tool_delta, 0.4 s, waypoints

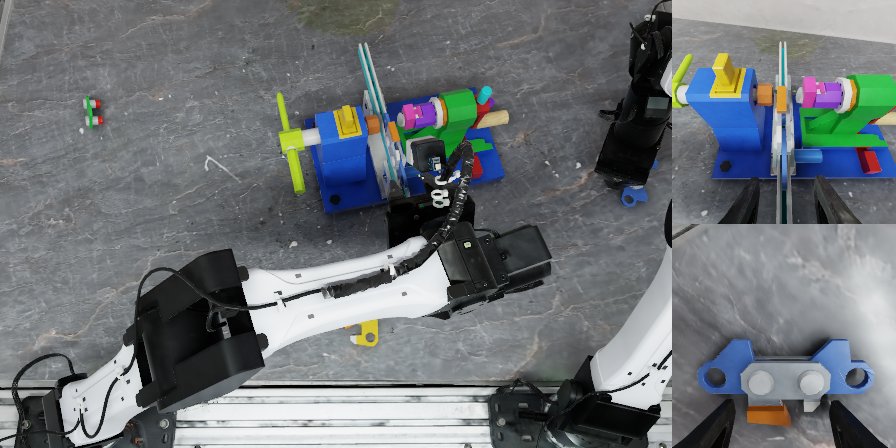R 441 795 366, 23 97 -10, -43 1 -90, 68. L 103 685 282, -18 51 84, 98 -1 21, 40. Camera 815, 1 95 32, 100 -1 0

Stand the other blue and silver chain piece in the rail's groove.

R501501505500500499489 L498500500500500500501
